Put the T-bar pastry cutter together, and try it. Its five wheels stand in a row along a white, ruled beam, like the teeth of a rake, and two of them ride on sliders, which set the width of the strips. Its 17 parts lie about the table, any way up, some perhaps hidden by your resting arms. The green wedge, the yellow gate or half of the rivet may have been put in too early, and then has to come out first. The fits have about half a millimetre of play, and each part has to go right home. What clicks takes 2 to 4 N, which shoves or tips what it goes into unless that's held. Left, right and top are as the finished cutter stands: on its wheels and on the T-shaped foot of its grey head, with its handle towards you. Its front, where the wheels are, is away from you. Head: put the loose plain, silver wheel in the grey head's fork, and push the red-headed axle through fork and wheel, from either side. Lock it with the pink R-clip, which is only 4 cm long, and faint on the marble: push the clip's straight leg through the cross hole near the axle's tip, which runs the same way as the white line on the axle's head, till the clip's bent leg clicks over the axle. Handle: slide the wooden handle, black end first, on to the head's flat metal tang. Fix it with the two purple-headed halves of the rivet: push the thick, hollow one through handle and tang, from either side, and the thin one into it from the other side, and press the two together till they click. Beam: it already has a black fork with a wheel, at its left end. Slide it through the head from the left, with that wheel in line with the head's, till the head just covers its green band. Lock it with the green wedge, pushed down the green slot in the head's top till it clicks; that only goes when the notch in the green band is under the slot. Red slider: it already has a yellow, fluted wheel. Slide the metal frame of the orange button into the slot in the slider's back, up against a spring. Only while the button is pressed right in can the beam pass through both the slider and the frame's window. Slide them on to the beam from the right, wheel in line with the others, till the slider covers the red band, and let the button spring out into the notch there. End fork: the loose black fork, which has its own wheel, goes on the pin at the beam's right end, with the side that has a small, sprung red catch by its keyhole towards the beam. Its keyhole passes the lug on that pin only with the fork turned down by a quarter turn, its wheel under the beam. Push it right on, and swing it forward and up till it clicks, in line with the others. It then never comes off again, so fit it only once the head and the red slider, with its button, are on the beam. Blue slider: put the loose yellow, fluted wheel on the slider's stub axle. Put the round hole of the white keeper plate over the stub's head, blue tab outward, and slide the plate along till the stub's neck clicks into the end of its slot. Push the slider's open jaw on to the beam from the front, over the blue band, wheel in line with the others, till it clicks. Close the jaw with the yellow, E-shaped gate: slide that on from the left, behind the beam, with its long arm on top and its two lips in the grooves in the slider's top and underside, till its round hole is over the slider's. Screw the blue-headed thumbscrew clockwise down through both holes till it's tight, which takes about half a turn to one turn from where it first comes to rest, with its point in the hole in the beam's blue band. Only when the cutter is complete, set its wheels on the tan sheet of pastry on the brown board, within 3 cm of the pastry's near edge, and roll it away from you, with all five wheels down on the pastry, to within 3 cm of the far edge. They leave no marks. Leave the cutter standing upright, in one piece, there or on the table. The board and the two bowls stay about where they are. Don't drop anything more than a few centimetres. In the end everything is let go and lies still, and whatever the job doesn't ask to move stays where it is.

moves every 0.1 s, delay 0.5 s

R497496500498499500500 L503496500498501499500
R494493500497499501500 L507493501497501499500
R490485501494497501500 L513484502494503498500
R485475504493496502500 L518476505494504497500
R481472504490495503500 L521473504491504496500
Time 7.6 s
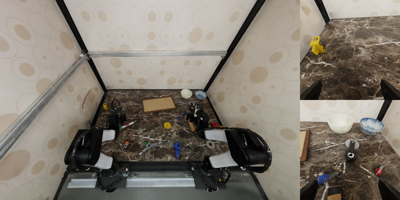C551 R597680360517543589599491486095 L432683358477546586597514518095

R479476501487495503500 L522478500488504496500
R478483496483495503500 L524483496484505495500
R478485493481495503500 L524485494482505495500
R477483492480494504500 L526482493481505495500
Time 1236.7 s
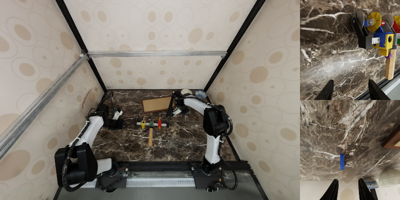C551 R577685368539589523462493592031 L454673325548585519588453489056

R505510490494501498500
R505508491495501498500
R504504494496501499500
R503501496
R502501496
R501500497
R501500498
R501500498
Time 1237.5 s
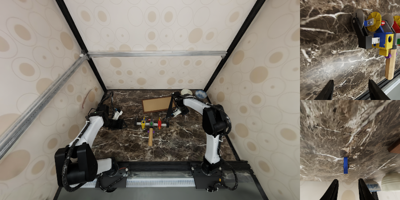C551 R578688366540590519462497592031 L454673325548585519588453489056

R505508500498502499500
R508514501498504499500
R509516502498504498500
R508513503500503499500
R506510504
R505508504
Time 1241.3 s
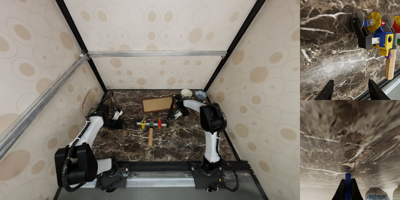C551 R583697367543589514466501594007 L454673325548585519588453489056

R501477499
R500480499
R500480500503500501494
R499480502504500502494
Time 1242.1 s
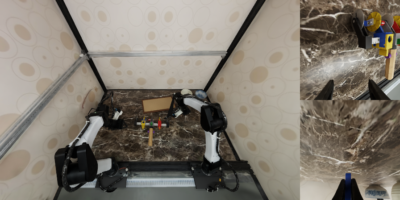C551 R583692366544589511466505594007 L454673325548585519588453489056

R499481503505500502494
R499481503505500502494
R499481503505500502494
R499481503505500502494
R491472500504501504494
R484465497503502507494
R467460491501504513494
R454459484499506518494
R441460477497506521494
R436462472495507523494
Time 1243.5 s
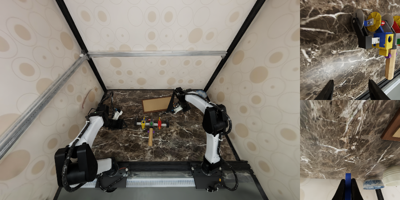C551 R574677367532594515470495595007 L454673325548585519588453489056

R451479476495507520494
R451478479496506520494
R450478479496506520494
R448478480497506521494
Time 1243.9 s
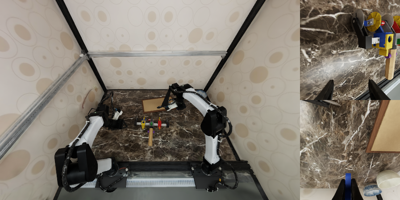C551 R558667362514598511477492597007 L454673325548585519588453489056

R449478480497506520494
R448478481497507521494
R447478482498507522494
R448479484498506522494
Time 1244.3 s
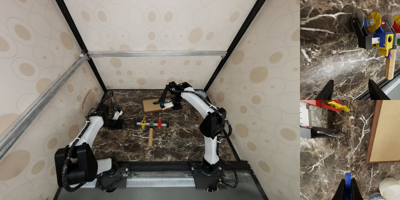C551 R546663357499600508484492598007 L454673325548585519588453489056

R446480485499506523494
R444483485498506523494
R446486486498506522494
R444487486498506522494
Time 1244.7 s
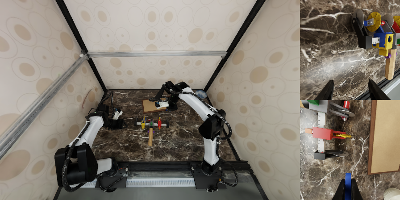C551 R533658351484599506491493599007 L454673325548585519588453489056

R443488486498506523494
R446488487499506523494
R444489488499506524494
R442490489500506525494
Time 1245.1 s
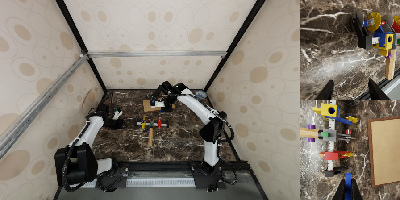C551 R520654347469595506498493600007 L454673325548585519588453489056

R447490492500505523494
R449495492500504523494
R452498494501504522494
R458498495501503520494
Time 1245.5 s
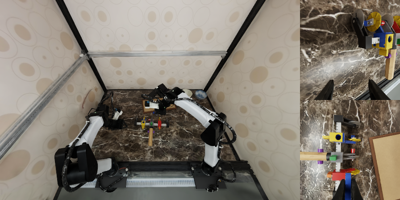C551 R508655342456590506505496600007 L454673325548585519588453489056

R464498497502501517494
R471497500503500515494
R477499500503500513494
R480500498502499511494
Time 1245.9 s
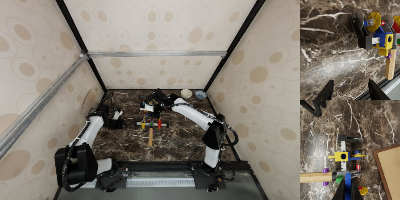C551 R497659339444583508512499599007 L454673325548585519588453489056

R480497497502498510494
R481494497503497510494
R482495497502497509494
R485499496501497508494
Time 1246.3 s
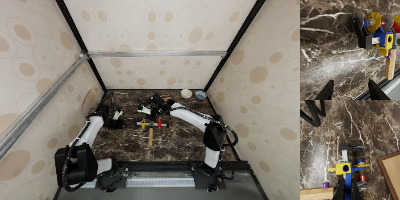C551 R492664338439579510516500599007 L454673325548585519588453489056

R485500496501497507494
R486500496501497507494
R486498496501497506494
R486497495501497506494
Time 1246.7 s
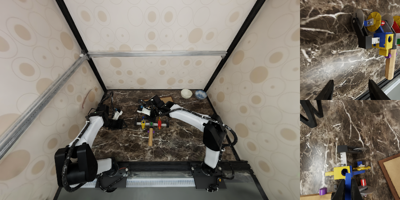C551 R491666339437577511516499599007 L454673325548585519588453489056

R487496495501497506494
R487496495501497506494
R487496495500497506494
R487495495500497506494
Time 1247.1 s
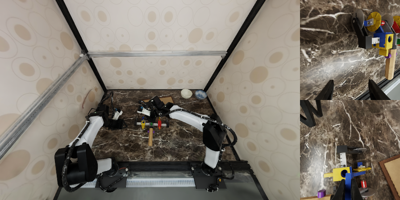C551 R491667339436576511516499599007 L454673325548585519588453489056

R487495495500497506494
R487495495500497506494
R487495495500497506494
R489496496501498505494
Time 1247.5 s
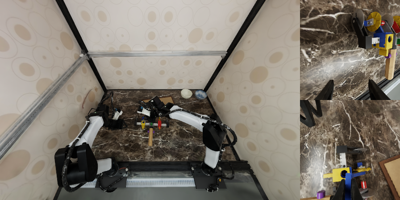C551 R491667339436576512516499599007 L454673325548585519588453489056

R492498497500499503494
R496500499
hold
hold
hold
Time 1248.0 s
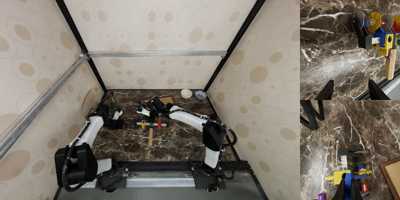C551 R488666338433573510515499599007 L454673325548585519588453489056

R500503499500500498494
R500506498500500495494
R501506498500500495494
R501506499501500495494
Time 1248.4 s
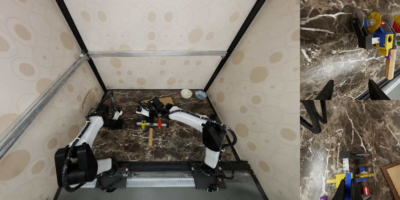C551 R487666338432573510514500599007 L454673325548585519588453489056

R502505502501501496494
R502505504501501497494
R502505504501501497494
R502504504501501497494
R502504504501501497494
R502505504501501497494
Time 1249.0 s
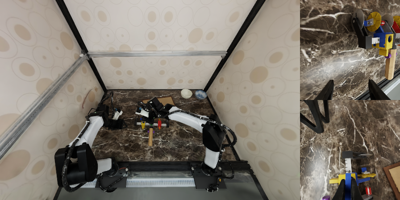C551 R487666336433574509514500599007 L454673325548585519588453489056

R502505504501501497494
R502505504501501497494
R502505504501501497494
R502505504501501497494
R502504503501501497494
R501504502
R501502501
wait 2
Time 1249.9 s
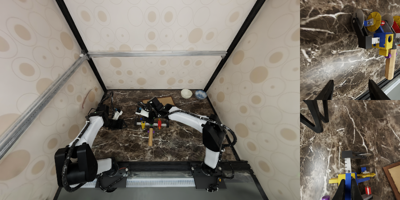C551 R487667336433574510514499599007 L454673325548585519588453489056

hold
R499503501
R498506501
R498506500
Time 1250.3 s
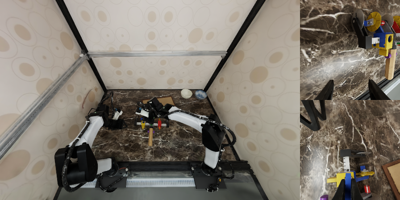C551 R488667337435575511515499599007 L454673325548585519588453489056

R498504500
R499502500
hold
hold
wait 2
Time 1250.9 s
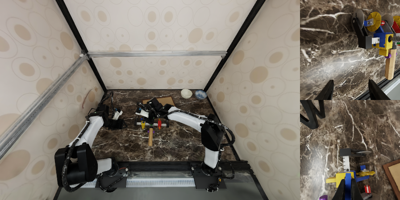C551 R488669337436576510515499599007 L454673325548585519588453489056

hold
R500502500
R500502499
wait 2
R501502499
R501502499
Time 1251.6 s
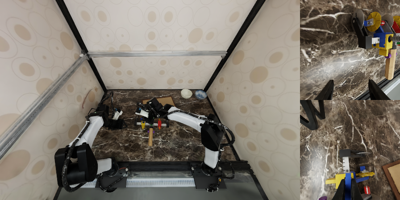C551 R487669337435575511515498599007 L454673325548585519588453489056

R502502499500500497494
R504502499500500495494
R503502499500500496494
R503500499499500497494
R502499500
R501498501
R500497501
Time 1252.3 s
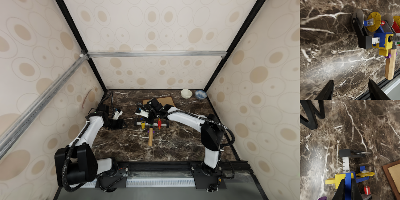C551 R488669337436576511515498599007 L454673325548585519588453489056

R500497501
R500497501
R501497501
R501497501
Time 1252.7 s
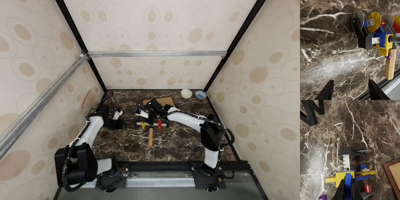C551 R488670337437577511514498599007 L454673325548585519588453489056

R500497501
R500497501
R500497501
R500497501
R500499501
R500501501
R500503501
R500505501
R499505501499500498494
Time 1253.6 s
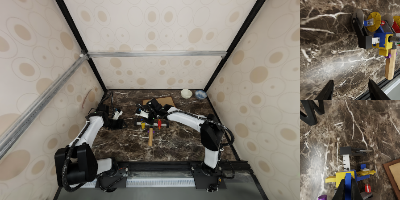C551 R488670337438577511514498599007 L454673325548585519588453489056

R499506501
R499508501
R500509500
R501509500
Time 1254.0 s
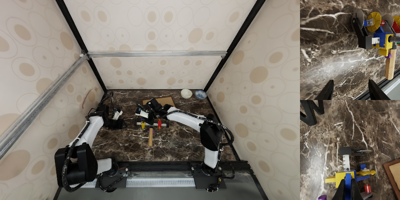C551 R488670337438577511514498599007 L454673325548585519588453489056

R501508500
R501508500
R501509499
R501508500
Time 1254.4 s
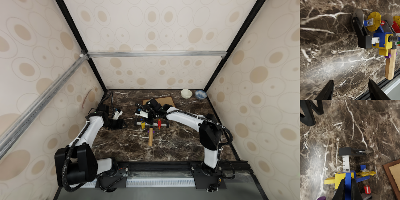C551 R487671337438578511514498599007 L454673325548585519588453489056

R501509500
R501509499
R501508499
R501508500
R501508500
R501508499
R501508499
R501508500
R501507500
R502505499
R502505499
R502505499
R502505499
R502505499
R502505499
R502505499
R502505499
R502505499
R502505499
R502505499
R502504499
R502504499
R502504499
R502504499
R502504499
R502506499
R502507499
R502508499
R502510499
R502510499
R502510499
R502510499
R502510499
R502510499
R502510499
R502510499
R503510498
R503510498
R503510498
R503510497
R503510497
R503510498
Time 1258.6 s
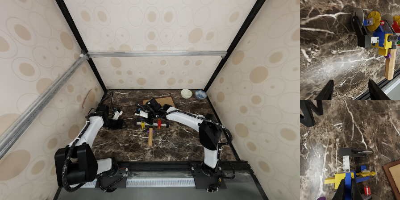C551 R487671337437577511514497599007 L454673325548585519588453489056

R503509498
R503509498
R503510497
R503510497
R502508498
R501507499
R499506499
R498505500
R499505500
R500506498
R501506497
R501506497
R501505497
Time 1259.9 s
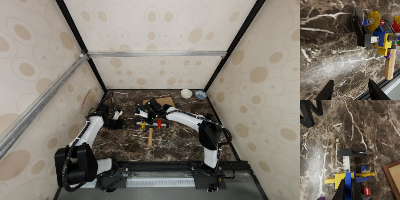C551 R486671338437577511514497599007 L454673325548585519588453489056

R501505497
R501505497
R501506497
R501505497
R501505497
R501505497
R501505497
R501505497
R501505497
R501505497
R501505497
R501505497
R501504498
R500502498
R500500498
R500498499
R499496499
R499495499
R499495499
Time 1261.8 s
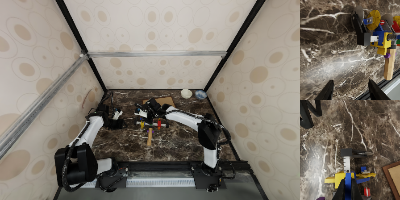C551 R486671338438577511514497599007 L454673325548585519588453489056

R499495499
R499495499
R499495499
R499495499
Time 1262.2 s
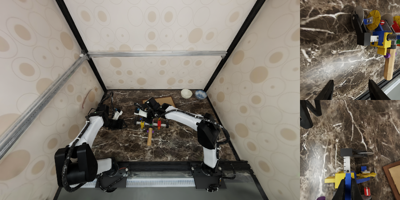C551 R486671338439578510514498599007 L454673325548585519588453489056

R500495499
R500495500
R500495500
R500495500
R500495500
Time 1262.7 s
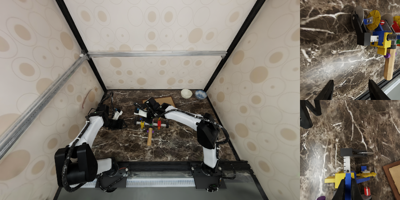C551 R486671338439579510514498599007 L454673325548585519588453489056

R500495500
R499495500
R499495500
R499495500
R499495500
R499495500
R499496500
R499496500
R499496500
R500496500
R502497499
R502497499
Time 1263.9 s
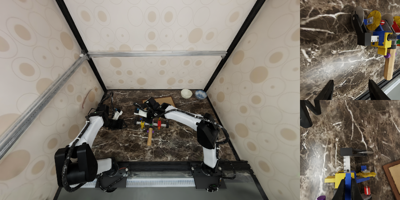C551 R486671338440579510514498599007 L454673325548585519588453489056

R502497499
R502497499
R502497499
R502497499
R502497499
R502497499
R501497499
R501497499
R500497499
R500497499
R500497499
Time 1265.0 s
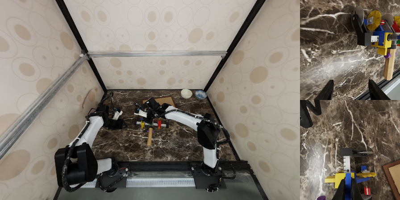C551 R486671338439579511514498599007 L454673325548585519588453489056

R500497499
R501497499
R500497499
R500497499
R500497499
R500494499
R500491499
R500491499
R499491500
R499491500
R498490501
R499493501
R499496501
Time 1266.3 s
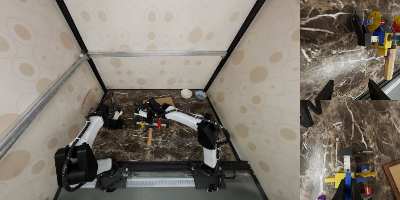C551 R487671338440579510514498599007 L454673325548585519588453489056

R499496501
R499497500
R499497500
R499497500
R499497500
R499497500
R499497500
R499497500
R499497501
R499497501
R499497501
R499497500
R499497500
R499497500
R499498500500500500514
R499499501
R499499501
R497497503502500501490
R496496504502500502490
R495495505503500502495
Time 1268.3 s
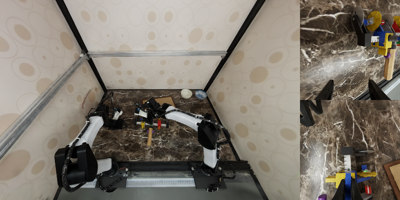C551 R487671337440579510514499599009 L454673325548585519588453489056

R495494506503500503500
R494494506503500503500
R494494506503500503500
R494494506503500503500
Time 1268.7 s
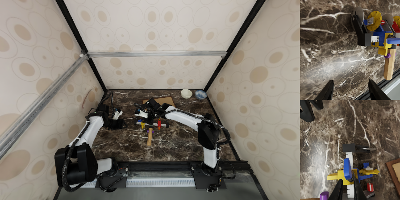C551 R488672336442581508514500599010 L454673325548585519588453489056

R494494506503500503500
R494493506503500503500
R494493506503500503500
R494494506503500503500
R494493506503500503500
R494493506503500503500
R494494506503500503500
R499491503502500502500
R504489500500500500500
R504489499
R505483501
R505477504503500503500
R507474505504500504500
R508473506504500504500
R504479506503500503500
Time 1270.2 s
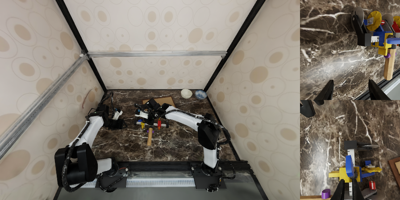C551 R490673334444583505514503599010 L454673325548585519588453489056

R500486506503500503500
R497490506503499503500
R496490507504500503500
R495490508504500503500
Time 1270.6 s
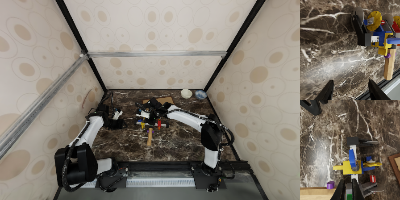C551 R493668334444583506514503599010 L454673325548585519588453489056

R495490508504500504500
R495489508504500504500
R495489508504500504500
R495489508504500504500
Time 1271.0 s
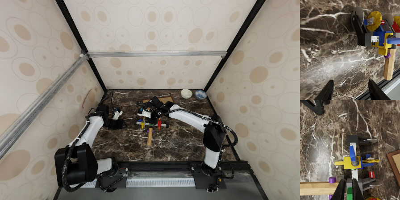C551 R494667333445583505514504599010 L454673325548585519588453489056

R495489508504500504500
R495489508504500504500
R495490508504500504500
R495490508504500503500
R495491506503500503500
R495492505503500503500
R495492505503500503500
R496492505503500502500
R496493504502500502500
R496492504502500502500
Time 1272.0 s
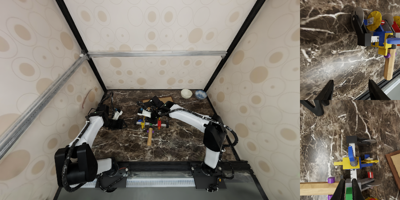C551 R494667334444583506514503599010 L454673325548585519588453489056

R496492504502500502500
R496493504
R496493504502500502500
R496492504502500502500
